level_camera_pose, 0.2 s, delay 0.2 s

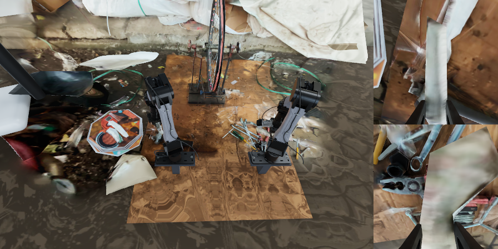R 535 977 711, 0 100 0, 23 0 97, 41. L -183 961 772, -1 100 5, 94 -1 34, 27. Camera 1057, 0 78 62, 100 0 0
R634744428500600500523500597041 L454740443499600505594499534027

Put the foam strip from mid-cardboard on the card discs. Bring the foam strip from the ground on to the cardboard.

R616743427500600503498497600036 L447742442501600500592499538022
